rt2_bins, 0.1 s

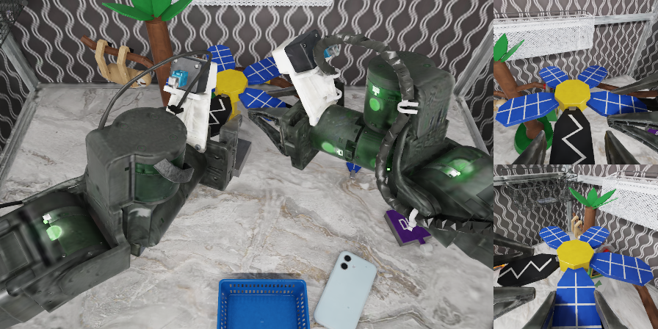R 344 -22 353, 61 75 -25, 78 -63 0, 36. L 321 42 357, 91 -33 -24, -34 -94 -1, 56. Camera 0 4 714, 57 0 -82, 0 -100 1

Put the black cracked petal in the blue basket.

0 128 128 128 128 128 128 255 128 128 128 128 128 128 101
